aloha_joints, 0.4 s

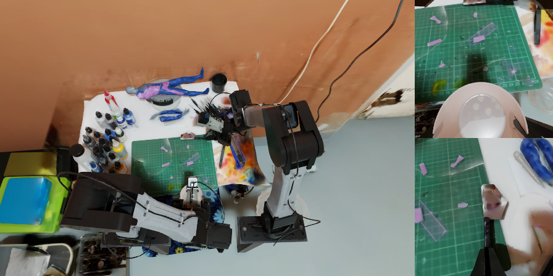R joints 13 110 56 -19 -43 -64, 325 -16 28, 5 71 -70, 100 -10 -2, 6. L joints -98 85 30 -45 -45 -100, 97 43 38, 72 3 -70, -1 -100 -6, 67. Camera -118 14 847, 47 -3 -88, -3 -100 2
[-1.706, 1.488, 0.525, -0.791, -0.782, -1.744, 0.73, 0.226, 1.919, 0.976, -0.327, -0.752, -1.116, 0.07]

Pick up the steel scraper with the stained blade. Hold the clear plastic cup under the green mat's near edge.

[-1.785, 1.710, 0.513, -0.542, -0.790, -1.781, 0.71, 0.212, 1.991, 1.049, -0.397, -0.809, -1.287, 0.02]
